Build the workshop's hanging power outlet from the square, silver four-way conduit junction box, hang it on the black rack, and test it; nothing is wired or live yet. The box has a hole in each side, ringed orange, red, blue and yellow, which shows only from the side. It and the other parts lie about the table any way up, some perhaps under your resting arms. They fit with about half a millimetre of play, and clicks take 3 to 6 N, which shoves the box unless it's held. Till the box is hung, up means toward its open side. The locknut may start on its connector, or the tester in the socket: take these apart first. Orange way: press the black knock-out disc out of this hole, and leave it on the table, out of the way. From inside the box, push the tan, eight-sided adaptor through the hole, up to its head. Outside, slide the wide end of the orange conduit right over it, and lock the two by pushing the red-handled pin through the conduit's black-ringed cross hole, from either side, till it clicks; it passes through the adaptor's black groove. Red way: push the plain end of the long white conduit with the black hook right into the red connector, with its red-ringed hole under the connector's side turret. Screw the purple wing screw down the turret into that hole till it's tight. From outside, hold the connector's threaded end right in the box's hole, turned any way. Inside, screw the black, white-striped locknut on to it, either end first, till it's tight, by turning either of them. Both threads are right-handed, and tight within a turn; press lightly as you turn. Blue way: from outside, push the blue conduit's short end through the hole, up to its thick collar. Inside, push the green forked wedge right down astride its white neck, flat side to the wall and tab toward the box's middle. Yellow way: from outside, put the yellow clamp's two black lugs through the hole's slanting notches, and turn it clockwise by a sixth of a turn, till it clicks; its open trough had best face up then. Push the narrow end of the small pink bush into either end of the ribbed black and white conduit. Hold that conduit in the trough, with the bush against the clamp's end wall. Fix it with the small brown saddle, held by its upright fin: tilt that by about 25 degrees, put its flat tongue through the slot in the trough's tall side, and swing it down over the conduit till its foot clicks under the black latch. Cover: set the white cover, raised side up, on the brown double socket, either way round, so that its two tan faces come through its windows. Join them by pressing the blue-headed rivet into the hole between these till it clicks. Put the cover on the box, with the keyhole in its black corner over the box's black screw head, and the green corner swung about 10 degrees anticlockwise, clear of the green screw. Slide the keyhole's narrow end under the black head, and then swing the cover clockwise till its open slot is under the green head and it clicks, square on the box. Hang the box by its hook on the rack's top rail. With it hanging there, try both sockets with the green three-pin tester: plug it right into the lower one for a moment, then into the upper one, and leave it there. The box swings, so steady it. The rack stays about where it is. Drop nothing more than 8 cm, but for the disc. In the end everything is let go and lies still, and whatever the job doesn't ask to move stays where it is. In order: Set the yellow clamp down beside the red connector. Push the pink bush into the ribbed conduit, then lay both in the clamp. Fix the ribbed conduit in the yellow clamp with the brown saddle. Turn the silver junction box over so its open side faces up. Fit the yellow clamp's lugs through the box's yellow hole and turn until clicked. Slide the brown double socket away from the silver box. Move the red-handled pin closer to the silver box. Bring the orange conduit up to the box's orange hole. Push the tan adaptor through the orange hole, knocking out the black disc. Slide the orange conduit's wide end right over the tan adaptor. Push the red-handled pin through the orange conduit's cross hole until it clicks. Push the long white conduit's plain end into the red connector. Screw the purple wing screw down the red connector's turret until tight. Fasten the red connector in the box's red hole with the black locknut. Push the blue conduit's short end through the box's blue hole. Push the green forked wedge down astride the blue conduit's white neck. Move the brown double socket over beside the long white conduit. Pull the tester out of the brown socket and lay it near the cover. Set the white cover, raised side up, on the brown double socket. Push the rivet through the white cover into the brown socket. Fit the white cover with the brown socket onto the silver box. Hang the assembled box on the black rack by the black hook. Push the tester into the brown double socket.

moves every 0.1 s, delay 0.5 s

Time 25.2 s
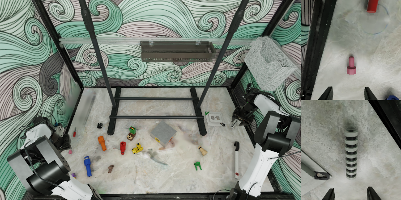C551 R634699364499600500577500436038 L391699323497600506593501537039

hold
R498507500 L501509500
R497514500 L501517501
R497515500 L502518500
R498514501 L505521498500501499500
R499513503 L505519498
R498515502 L506518498
R498514502 L505517499
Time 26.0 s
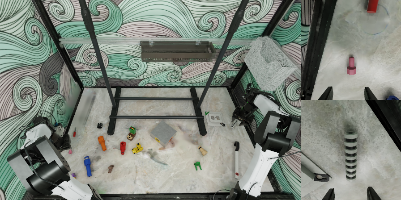C551 R634700365500600500576500435038 L391699323497600507593501537039

R497515501 L505516499
R497515501 L506516499
R497517500 L507515499
R496517499 L507515498
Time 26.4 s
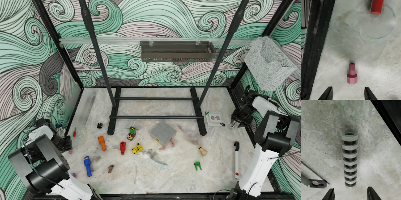C551 R634703364500600501576500435038 L391703323496600507593501537039

R496516499 L507512498
R496514498 L507509497
R496512499 L507507497
R496512498 L507507496
